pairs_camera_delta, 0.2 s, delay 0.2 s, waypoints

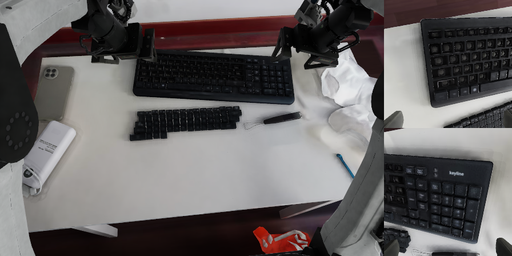R 242 -162 655, -32 27 91, 95 11 30, 94. L -134 -163 633, 25 20 95, 97 0 -25, 94. Camera 608, 4 -42 -90

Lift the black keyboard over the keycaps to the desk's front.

R: position x=-1 y=+0 z=+6 rotation rx=-0.7 ry=-0.8 rz=+1.7 | L: position x=+11 y=-2 z=+6 rotation rx=-0.4 ry=+0.9 rz=-0.6
